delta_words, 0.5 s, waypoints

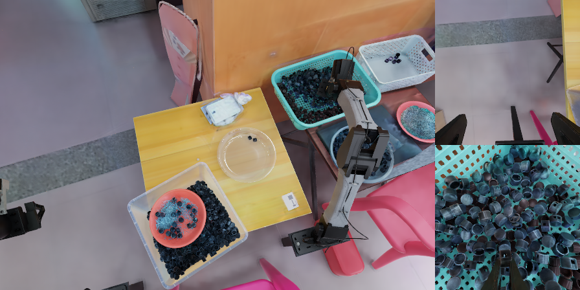R 462 898 620, 22 82 53, 93 -1 -37, 11. L -515 694 92, -12 89 43, 97 0 25, 92. Camera 966, 0 92 39, 100 0 0

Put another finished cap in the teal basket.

R right 9 up 9 away 25 tipaway 4 ccw 4 tipright 1 close 11 L right 0 tipaway 0
